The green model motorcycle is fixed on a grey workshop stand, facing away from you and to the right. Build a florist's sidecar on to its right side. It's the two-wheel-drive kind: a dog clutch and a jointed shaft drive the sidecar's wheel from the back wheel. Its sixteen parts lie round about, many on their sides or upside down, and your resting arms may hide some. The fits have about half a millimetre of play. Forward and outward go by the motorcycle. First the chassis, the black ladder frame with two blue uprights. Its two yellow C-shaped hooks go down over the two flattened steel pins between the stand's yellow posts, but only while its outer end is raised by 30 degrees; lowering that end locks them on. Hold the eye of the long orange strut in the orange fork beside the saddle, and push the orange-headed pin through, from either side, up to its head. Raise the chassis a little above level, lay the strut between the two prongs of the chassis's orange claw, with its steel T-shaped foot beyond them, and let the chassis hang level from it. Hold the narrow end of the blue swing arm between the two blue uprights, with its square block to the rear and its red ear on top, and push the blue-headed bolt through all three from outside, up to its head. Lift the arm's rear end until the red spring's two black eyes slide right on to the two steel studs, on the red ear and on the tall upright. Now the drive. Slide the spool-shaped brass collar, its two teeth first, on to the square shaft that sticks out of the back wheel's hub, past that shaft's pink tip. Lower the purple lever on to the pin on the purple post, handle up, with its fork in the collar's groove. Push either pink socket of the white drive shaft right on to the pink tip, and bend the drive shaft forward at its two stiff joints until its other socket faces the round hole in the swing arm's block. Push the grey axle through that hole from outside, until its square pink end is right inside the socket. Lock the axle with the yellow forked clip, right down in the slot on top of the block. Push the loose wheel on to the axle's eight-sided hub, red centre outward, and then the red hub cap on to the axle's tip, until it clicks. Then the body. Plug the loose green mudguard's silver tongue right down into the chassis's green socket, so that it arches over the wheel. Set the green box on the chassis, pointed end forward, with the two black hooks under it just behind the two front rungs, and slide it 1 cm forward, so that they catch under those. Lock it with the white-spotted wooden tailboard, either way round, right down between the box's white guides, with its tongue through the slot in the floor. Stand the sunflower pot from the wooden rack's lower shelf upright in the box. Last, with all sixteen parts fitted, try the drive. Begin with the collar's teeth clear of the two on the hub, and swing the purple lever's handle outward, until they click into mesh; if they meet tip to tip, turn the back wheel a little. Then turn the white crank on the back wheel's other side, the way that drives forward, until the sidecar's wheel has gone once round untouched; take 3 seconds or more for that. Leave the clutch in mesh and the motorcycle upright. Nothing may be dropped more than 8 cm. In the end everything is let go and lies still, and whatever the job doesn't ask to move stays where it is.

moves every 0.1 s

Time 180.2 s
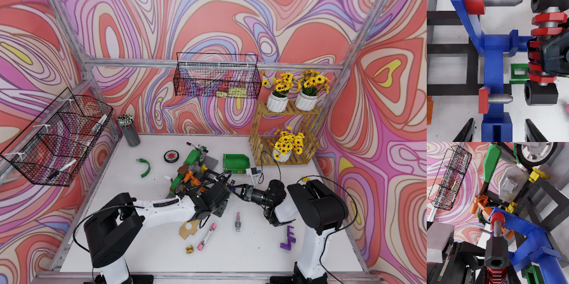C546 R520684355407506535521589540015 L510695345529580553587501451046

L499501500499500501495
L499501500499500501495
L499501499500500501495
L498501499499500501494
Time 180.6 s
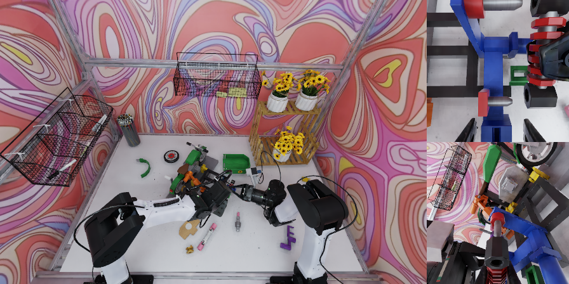C546 R520684355407506535521589540015 L510695346529580553587501451043

L498501498499500501495
L498502498499500501494
L499501498500500501494
L499501499500500501494
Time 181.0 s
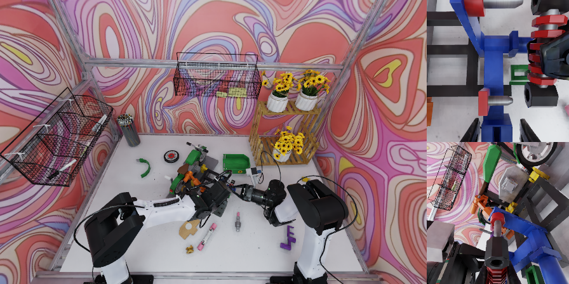C546 R520684355407506535521589540015 L510695346529580553587501451036

L499501499500500501494
L499501499500500501494
L499501499500500500494
L500500499500500500494
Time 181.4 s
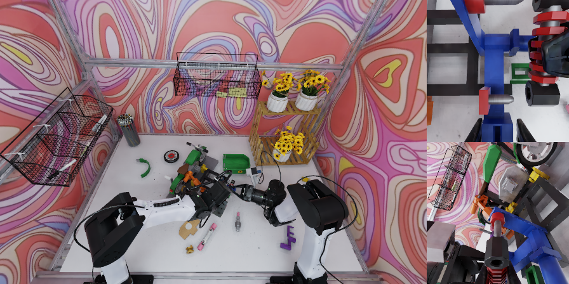C546 R520684355407506535521589540015 L510695346528580553587501451030

L500500500500500500494
L500500500500500500494
L500500500500500500494
L500500500500500500494
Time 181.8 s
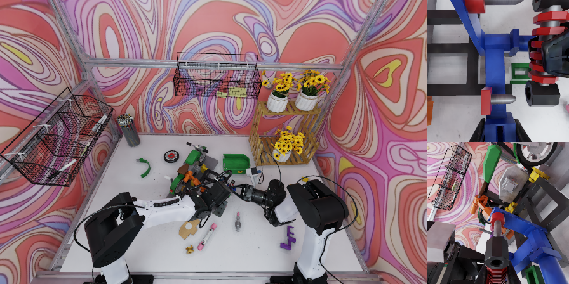C546 R520684355407506535521589540015 L510695346528580553587501451025

L500500500500500500494
L500500500500500500495
L498500498497500502495
L496500496494500504507
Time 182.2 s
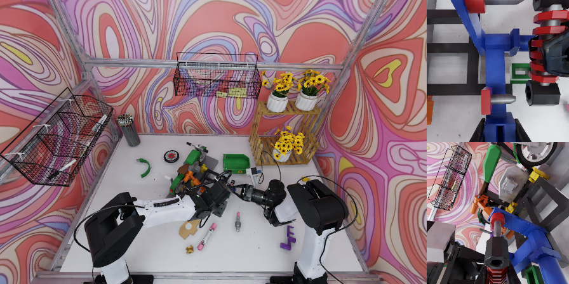C546 R520684355407506535521589540015 L509695345528581552587502451025

L497498496492500505500
L498498496491500505500
L500497498491500504500
L502495500492500502500
